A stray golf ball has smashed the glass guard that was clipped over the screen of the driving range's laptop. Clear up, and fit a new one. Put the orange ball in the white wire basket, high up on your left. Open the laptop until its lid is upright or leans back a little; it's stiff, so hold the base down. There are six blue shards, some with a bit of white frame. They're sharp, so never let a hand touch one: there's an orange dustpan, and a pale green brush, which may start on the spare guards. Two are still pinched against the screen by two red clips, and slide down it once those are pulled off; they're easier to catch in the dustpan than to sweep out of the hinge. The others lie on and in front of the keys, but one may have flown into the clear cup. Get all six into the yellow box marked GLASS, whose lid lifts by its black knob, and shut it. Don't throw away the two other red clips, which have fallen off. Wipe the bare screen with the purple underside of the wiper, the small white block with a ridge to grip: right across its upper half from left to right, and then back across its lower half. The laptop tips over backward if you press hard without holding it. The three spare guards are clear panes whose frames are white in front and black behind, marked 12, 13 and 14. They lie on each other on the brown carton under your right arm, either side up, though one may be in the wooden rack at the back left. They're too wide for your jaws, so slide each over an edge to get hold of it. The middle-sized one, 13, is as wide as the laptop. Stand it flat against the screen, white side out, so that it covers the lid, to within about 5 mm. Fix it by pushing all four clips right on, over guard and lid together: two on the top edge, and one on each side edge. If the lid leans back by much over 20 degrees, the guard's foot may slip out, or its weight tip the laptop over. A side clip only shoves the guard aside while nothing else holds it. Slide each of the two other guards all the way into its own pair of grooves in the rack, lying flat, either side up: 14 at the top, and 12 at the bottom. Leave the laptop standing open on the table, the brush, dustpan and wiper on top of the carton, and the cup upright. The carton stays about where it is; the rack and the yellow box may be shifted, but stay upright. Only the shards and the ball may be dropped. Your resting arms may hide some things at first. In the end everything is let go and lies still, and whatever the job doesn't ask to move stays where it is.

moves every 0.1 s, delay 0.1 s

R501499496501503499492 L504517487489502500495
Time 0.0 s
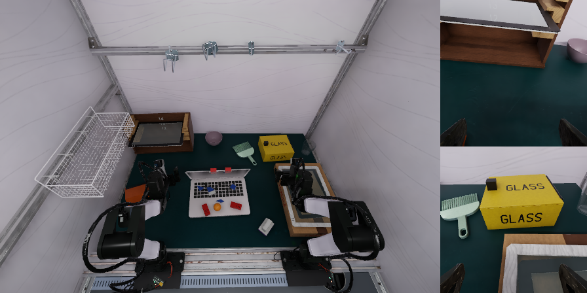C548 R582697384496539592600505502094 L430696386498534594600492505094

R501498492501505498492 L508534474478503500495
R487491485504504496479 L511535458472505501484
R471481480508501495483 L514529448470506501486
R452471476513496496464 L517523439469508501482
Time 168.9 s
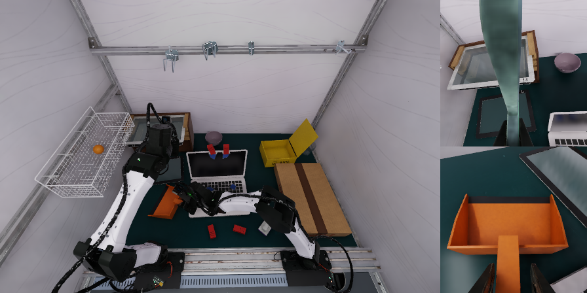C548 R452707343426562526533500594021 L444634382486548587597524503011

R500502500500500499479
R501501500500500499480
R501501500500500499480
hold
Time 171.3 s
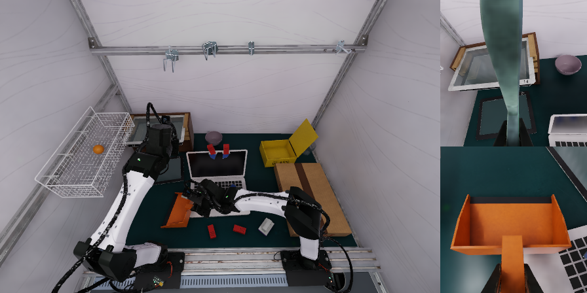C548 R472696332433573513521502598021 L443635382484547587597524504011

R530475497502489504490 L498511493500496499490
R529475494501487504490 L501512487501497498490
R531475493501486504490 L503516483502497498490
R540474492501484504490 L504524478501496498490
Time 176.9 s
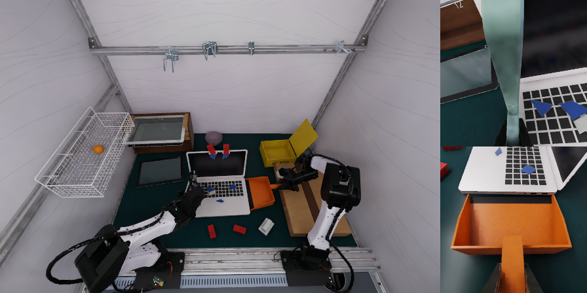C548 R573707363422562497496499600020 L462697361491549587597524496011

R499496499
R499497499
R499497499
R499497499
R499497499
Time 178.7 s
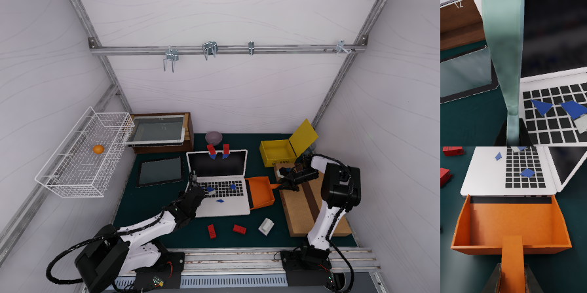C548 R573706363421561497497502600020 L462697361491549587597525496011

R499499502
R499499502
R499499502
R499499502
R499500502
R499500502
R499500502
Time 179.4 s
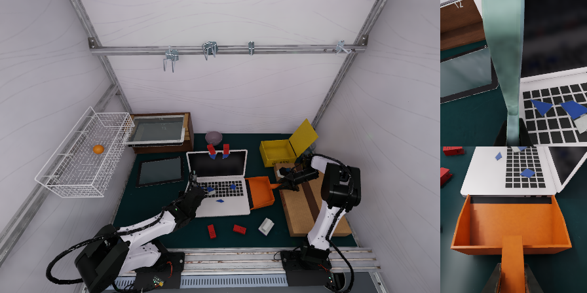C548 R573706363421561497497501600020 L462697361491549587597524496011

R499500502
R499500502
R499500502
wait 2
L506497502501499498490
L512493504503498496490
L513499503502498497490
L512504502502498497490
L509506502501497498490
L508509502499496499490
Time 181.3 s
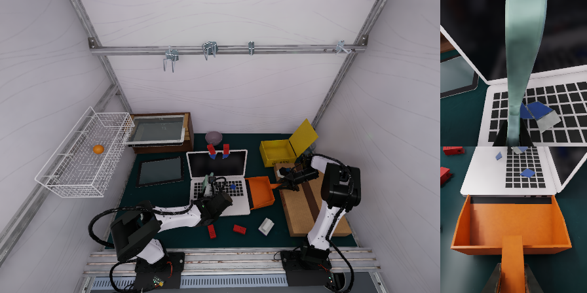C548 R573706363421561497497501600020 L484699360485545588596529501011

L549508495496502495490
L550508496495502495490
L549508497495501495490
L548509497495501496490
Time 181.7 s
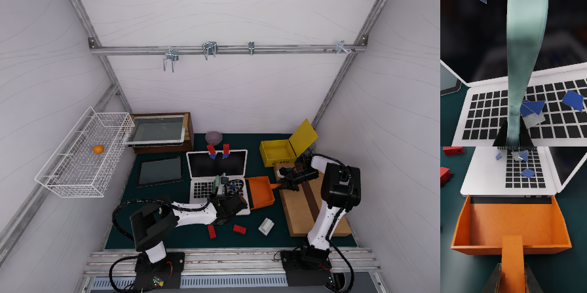C548 R573706363421561497497501600020 L499699360486546588596528500011

L547510496495501497490
L545510496496501498490
L545509496496501498490
L546510497496501498490
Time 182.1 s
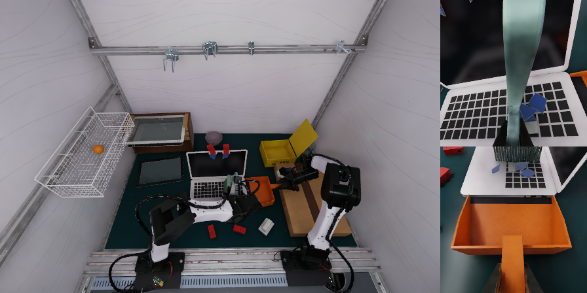C548 R573706363421561497497501600020 L513699361487547588596527499011

L547511497496501495490
L547513496495501493490
L533513495495500494490
L530514496495499491490
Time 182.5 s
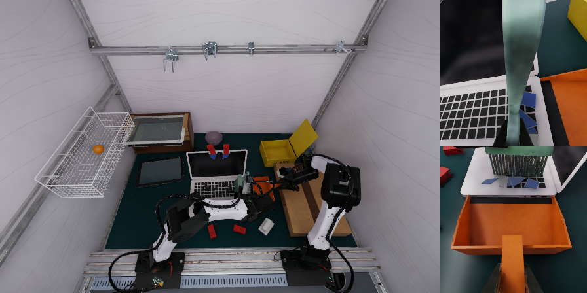C548 R573706363421561497496501600020 L526699361490547587597523499011

L529515496495498489490
L533517497495498488490
L535518496496498488490
L533520495495499490490
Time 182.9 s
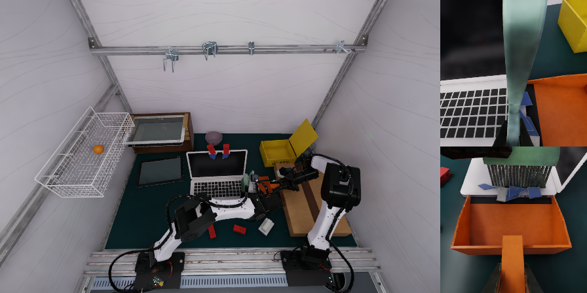C548 R573706363421561497496501600020 L533699362491548587599515502011

L533521494495499491490
L533520494495500492490
L534520493494501492490
L527517492494501496490
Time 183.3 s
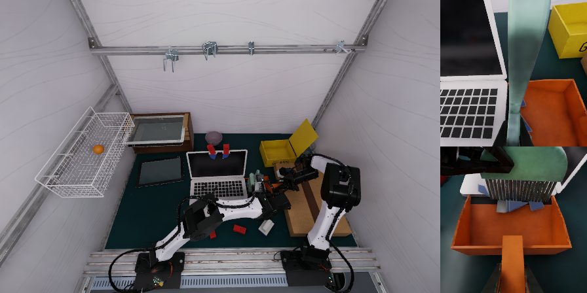C548 R573706364421561497495499600021 L542700363493548588600507504011

L521513491493501499490
L510500492494501502490
L501488494495501504490
L492481496496501505490
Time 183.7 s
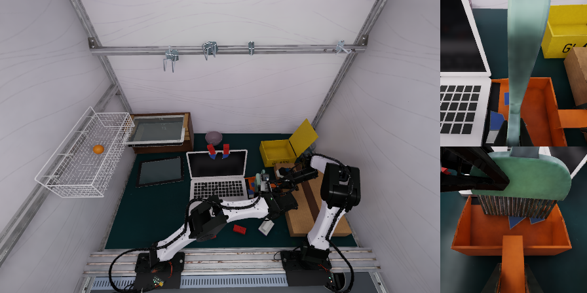C548 R573706364421561497495499600020 L547698362496551586600503503011

L488475499497501504490
L483465498
L480453497500500500490
L481451497502500498490
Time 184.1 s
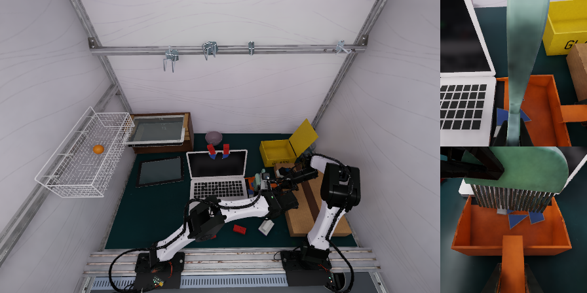C548 R573706364421561497496499600020 L545693360495553585600506502011

L483459498503499497490
L487477500
L490490501
L492495501500499503490
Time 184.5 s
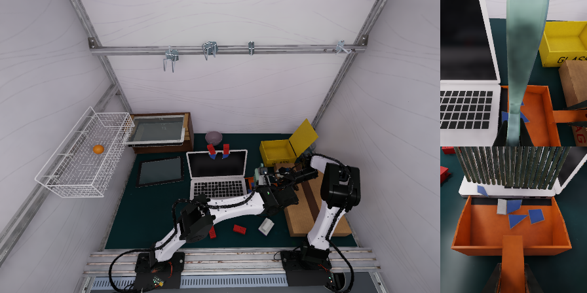C548 R572706364421561497496499600020 L543684360498551586600501502011

L492494502501499503490
L493493502
L494493502
L495493502
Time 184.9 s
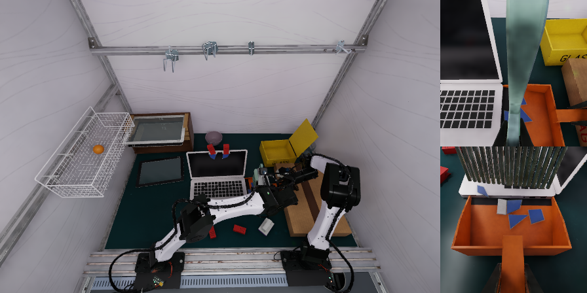C548 R572706364421561497496499600020 L542685360497552585600503502011

L497492501
L498493501
L500494500
L501496500
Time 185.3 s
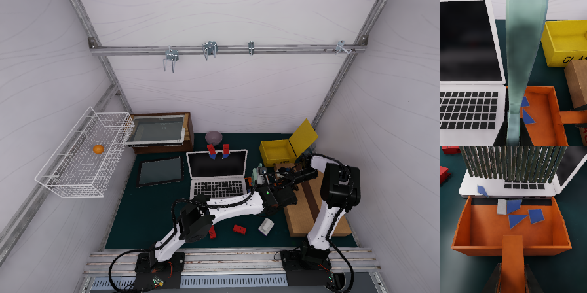C548 R572706364421561497496499600020 L541683360496551586600504503011

hold
hold
hold
hold
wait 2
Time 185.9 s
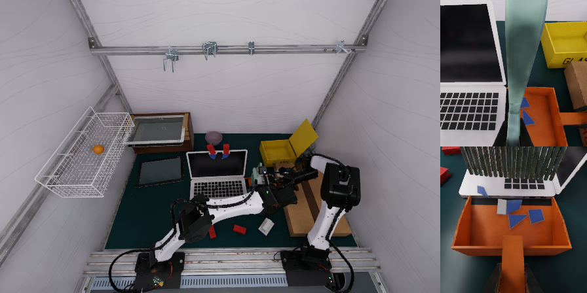C548 R572706364421561497496500600020 L541683360496551586600504503011

hold
hold
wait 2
R503500495 L488502493498496504490
R506499490501501501490 L476503485497493508490
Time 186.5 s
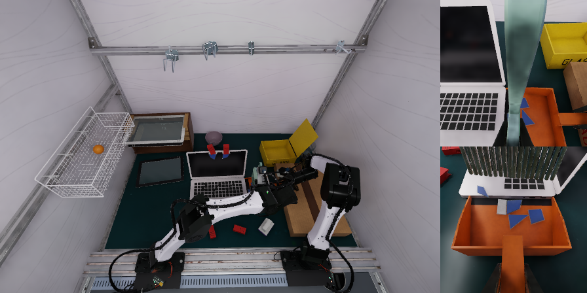C548 R572706364421561497496500600020 L540682360495551586600504503011

R507499489 L466505477497489510490
R506499489503500499490 L458510472497486512490
R503497491503498497490 L460518468498486513490
R501497491504498496490 L463524469499487513490
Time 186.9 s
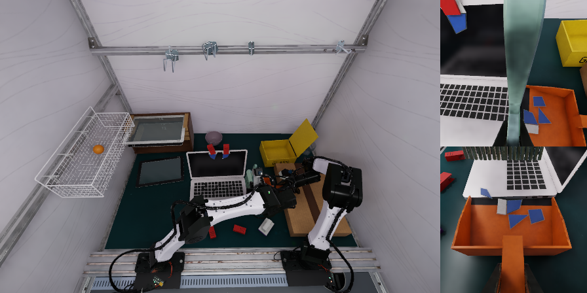C548 R574706361418557499500501600020 L531680353483552584599510514011

R501498493503497495490 L472526477500490512490
R499498491502498495490 L479532483500492511490
R498499490500497495490 L484534486501494510490
R498500490500497495490 L487532489501495510490
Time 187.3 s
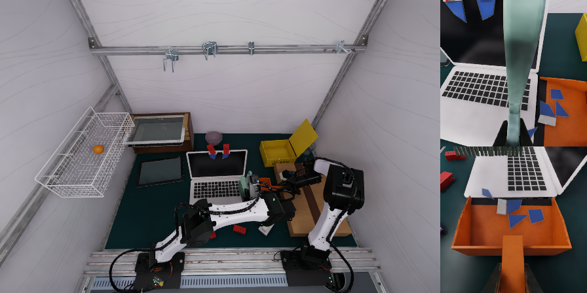C548 R574705360418557501500498600020 L526684348475551582597513522011

R498501490499497496490 L490533492500497509490
R498501491498497496490 L491531496499498507490
R498501491498497496490 L492529498499498507490
R498501491498497496490 L494526499499499505490
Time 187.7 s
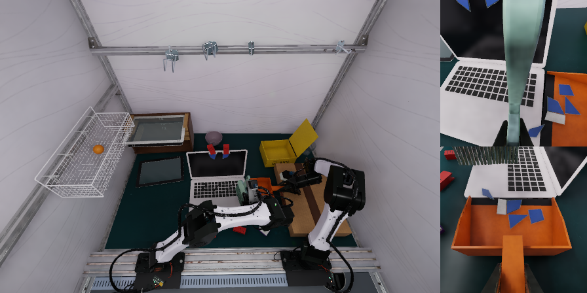C548 R574705360418557502500497600020 L525689346472550582596516523011

R498501491498497496490 L495524499499499506490
R498502491498497496490 L492526499498499507490
R498502492497497496490 L491525498498499508490
R499503492497498497490 L490527498497499509490
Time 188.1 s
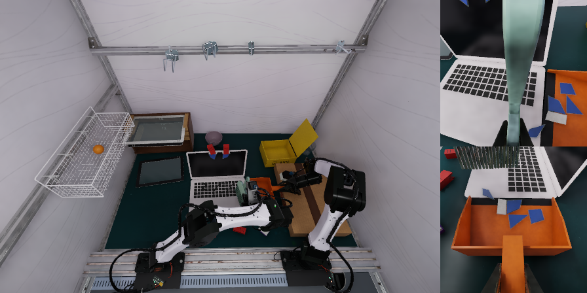C548 R574705359419558502499496600020 L525691346472550582596516524011

R499504493496498497490 L491525498497499509490
R499504493496498497490 L492524498497499508490
R500503494497498497490 L492523498497499508490
R500502495497499498490 L492522498497499508490
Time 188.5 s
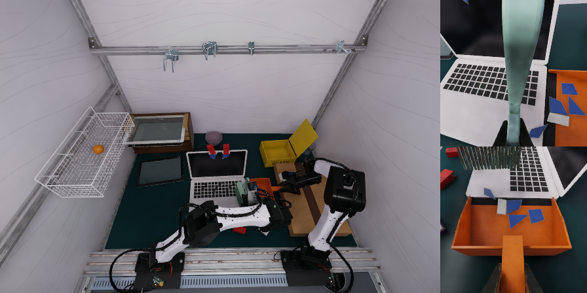C548 R573705358419559499498498600020 L524691346471550582596517524011

R502502498 L492522498497499508490
R502501499 L492522498497499508490
R502501500 L493519498498499507490
R502501501 L495511498498499504490
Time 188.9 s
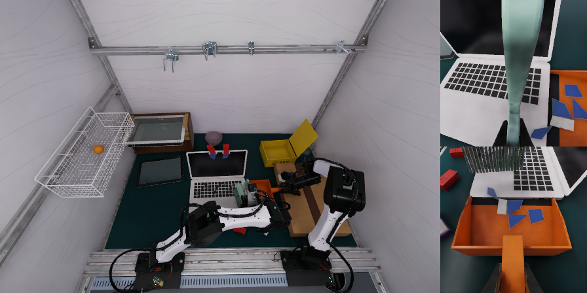C548 R573705357420560498497500600020 L523696346468549581595522523011

R502501501 L497503499
R502500502 L497499499
R502500503 L497499499
R502500503 L498499499
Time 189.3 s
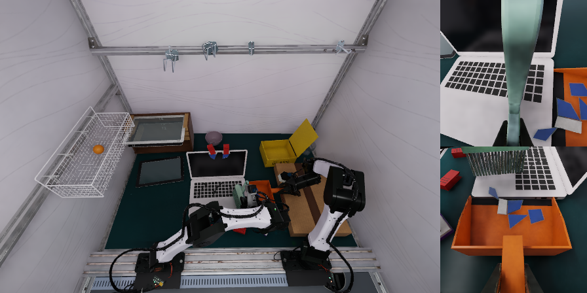C548 R573705356420560497497502600020 L523697345467549581594524524011

R502500504 L498498499
R502500505503501500490 L499498500
R502500505503501500490 L500498500
R501500505503501500490 L500498500
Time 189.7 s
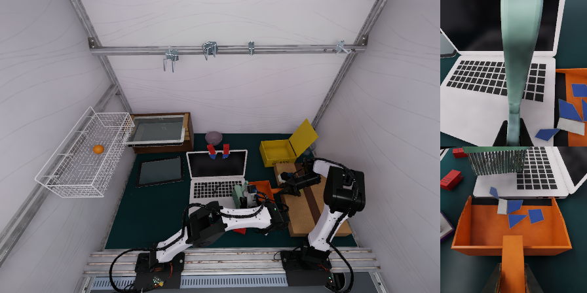C548 R573705356420560496497502600020 L522697345467550580594524524011

R501500505 L500498500
R501499504 L500498500
R501499504 L500498500
R501498502 L500498500
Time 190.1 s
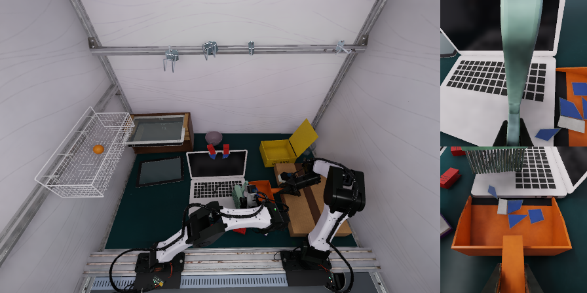C548 R573706357421561498497500600020 L522697345467550580594524524011

R500498502 L500498500
R500498501 L500498500
R499498501 L500498500
L500498500
L500498500
L501498500
L501498501
L501498500
L505501501501501498490
L509504502501501497490
L510506503501501498490
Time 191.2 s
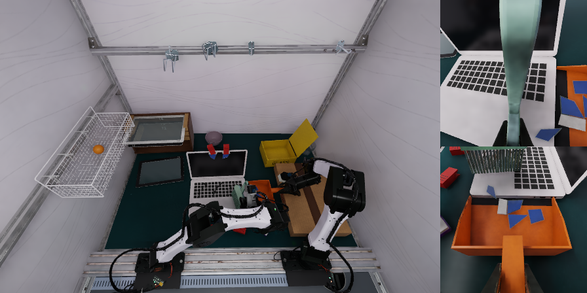C548 R573706357420561498497499600020 L522698345467550580594524524011

L510508502500502500490
L522513506501503498490
L533519509502503495490
L539521510502506492490
